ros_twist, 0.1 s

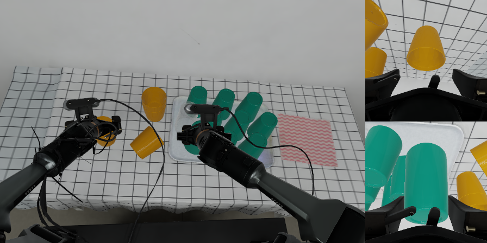R 316 -80 175, 57 3 -82, -5 100 0, 64. L 335 232 133, 57 9 -82, -19 98 -3, 99. Camera 5 10 838, 45 -5 -89, 4 -100 8

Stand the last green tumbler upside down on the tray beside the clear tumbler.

right_twist: {linear: {x: 0.011, y: -0.005, z: -0.090}, angular: {x: 0.02, y: -0.01, z: 0.00}}
right_gripper: {position: 0.023}
left_twist: {linear: {x: 0.003, y: -0.001, z: -0.077}, angular: {x: 0.04, y: 0.05, z: -0.07}}
left_gripper: {position: 0.100}
